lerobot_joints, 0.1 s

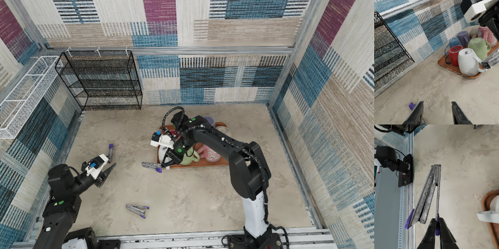R joints 35 113 96 -61 -47 -30, 271 33 157, -31 68 -66, 84 -13 -53, 6. L joints 13 44 18 4 45 39, 279 245 179, 80 -54 -26, -60 -71 -37, 39. Camera -123 -58 883, 64 -1 -77, -3 -100 -2
{"right_j1.pos": 34.7, "right_j2.pos": 113.4, "right_j3.pos": 95.7, "right_j4.pos": -60.8, "right_j5.pos": -46.9, "right_j6.pos": -30.5, "right_grip.pos": 6, "left_j1.pos": 12.7, "left_j2.pos": 44.0, "left_j3.pos": 18.4, "left_j4.pos": 4.4, "left_j5.pos": 44.7, "left_j6.pos": 38.5, "left_grip.pos": 43}

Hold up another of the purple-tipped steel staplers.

{"right_j1.pos": 34.2, "right_j2.pos": 113.1, "right_j3.pos": 96.2, "right_j4.pos": -65.8, "right_j5.pos": -49.7, "right_j6.pos": -31.1, "right_grip.pos": 0, "left_j1.pos": 13.3, "left_j2.pos": 43.1, "left_j3.pos": 21.3, "left_j4.pos": 9.6, "left_j5.pos": 54.2, "left_j6.pos": 47.2, "left_grip.pos": 44}
